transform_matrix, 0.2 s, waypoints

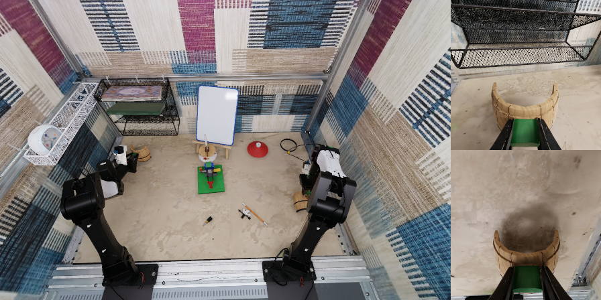R 297 -441 70, -17 2 -99, -9 -100 0, 26. L 518 399 95, 95 -23 -19, -23 -97 1, 26. Camera -107 -65 902, 62 -1 -78, -2 -100 -1
right matrix: 0.981 -0.095 -0.170 0.297 -0.093 -0.995 0.020 -0.441 -0.171 -0.004 -0.985 0.070; gripper: 0.026
left matrix: 0.190 -0.228 0.955 0.518 -0.033 -0.974 -0.226 0.399 0.981 0.012 -0.193 0.095; gripper: 0.026

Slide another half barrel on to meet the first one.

right matrix: 0.981 -0.095 -0.167 0.297 -0.093 -0.996 0.016 -0.440 -0.168 0.000 -0.986 0.083; gripper: 0.000
left matrix: 0.166 -0.236 0.957 0.518 -0.041 -0.972 -0.232 0.398 0.985 -0.001 -0.171 0.100; gripper: 0.000
